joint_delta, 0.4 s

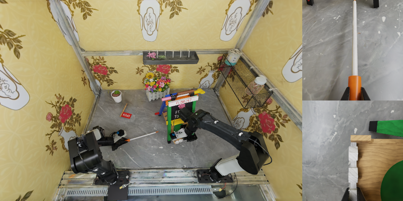R joints 35 84 64 -67 -6 -69, 193 -141 121, -4 12 -99, 97 24 0, 10. L joints 23 87 33 -48 54 104, 207 244 67, 24 -80 -55, -96 -29 0, 16. Camera -140 64 889, 65 0 -76, -1 -100 -1

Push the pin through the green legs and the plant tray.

R454484453545442458490 L500500500500500500484
